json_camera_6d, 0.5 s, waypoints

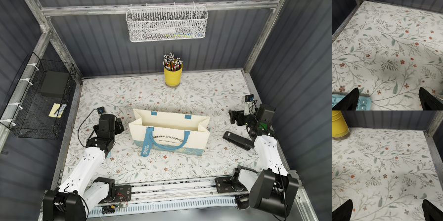R 373 3 929, -12 -42 90, 99 -13 7, 93. L -284 67 921, -23 -29 93, 94 -30 14, 84. Camera 946, -1 -53 -85
{"right": {"position": [0.373, 0.003, 0.929], "rotation": [-0.090, -0.899, -0.429, 0.988, -0.135, 0.074], "gripper": 0.093}, "left": {"position": [-0.284, 0.067, 0.921], "rotation": [-0.239, -0.908, -0.343, 0.942, -0.302, 0.143], "gripper": 0.084}}

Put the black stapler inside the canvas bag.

{"right": {"position": [0.390, 0.045, 0.885], "rotation": [-0.378, -0.917, -0.127, 0.893, -0.398, 0.209], "gripper": 0.082}, "left": {"position": [-0.293, 0.114, 0.860], "rotation": [-0.529, -0.846, -0.064, 0.797, -0.522, 0.304], "gripper": 0.063}}
